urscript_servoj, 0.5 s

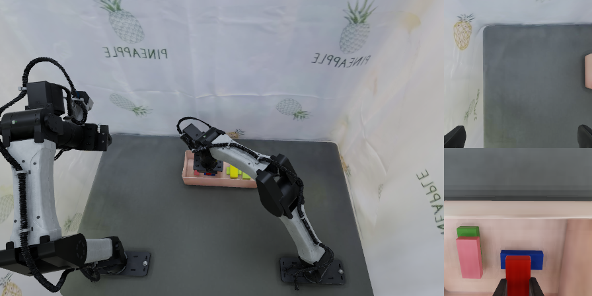R joints 49 132 112 -63 6 49, 328 38 48, 16 3 -99, -1 -100 -3, 18. L joints 13 77 99 -85 6 12, 275 354 307, 46 -1 -89, -1 -100 1, 93. Camera -117 -14 926, 52 1 -85, 4 -100 2
servoj([0.8514, 2.3084, 1.9599, -1.0986, 0.1036, 0.8548]) # right
rq_move(207) # right
servoj([0.2185, 1.3487, 1.7290, -1.4789, 0.1131, 0.2035]) # left
rq_move(2) # left

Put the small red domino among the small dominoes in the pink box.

servoj([0.8574, 2.3379, 1.9507, -1.0888, 0.1271, 0.8674]) # right
rq_move(255) # right
rq_move(0) # left
